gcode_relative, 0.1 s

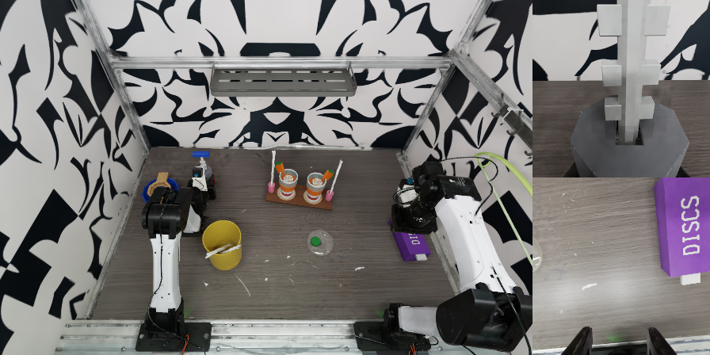R 233 -331 196, 17 -2 -98, -11 -99 0, 40. L 544 281 44, 99 -5 -11, -5 -100 1, 48. Camera -151 59 883, 64 -1 -77, -1 -100 1

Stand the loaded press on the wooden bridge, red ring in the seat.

T1 G91 G1 X0.0 Y0.0 Z0.0 A0.0 B0.0 C0.0 S39.7
T2 G91 G1 X-3.1 Y3.9 Z12.5 A0.0 B0.1 C-0.5 S5.2
